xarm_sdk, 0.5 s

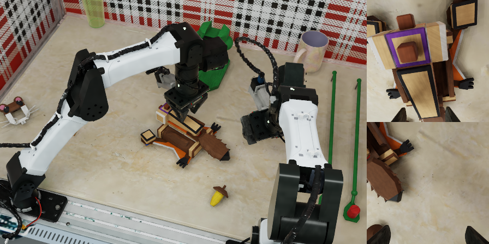R 272 -230 150, 37 28 -89, 57 -82 -2, 79. L 304 -34 115, -3 -2 -100, 86 -51 -1, 44. Camera -397 -216 952, 62 17 -77, 27 -96 0
right.set_servo_cartesian([272.2, -230.1, 149.8, -178.6, -27.4, 34.2])
right.set_gripper_position(711)
left.set_servo_cartesian([303.7, -33.8, 114.9, -179.3, 1.9, 59.1])
left.set_gripper_position(395)

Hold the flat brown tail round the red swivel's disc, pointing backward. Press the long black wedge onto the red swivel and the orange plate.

right.set_servo_cartesian([273.8, -233.9, 153.0, -180.2, -27.9, 33.8])
right.set_gripper_position(716)
left.set_servo_cartesian([302.9, -29.2, 124.9, -180.4, 0.5, 59.6])
left.set_gripper_position(400)
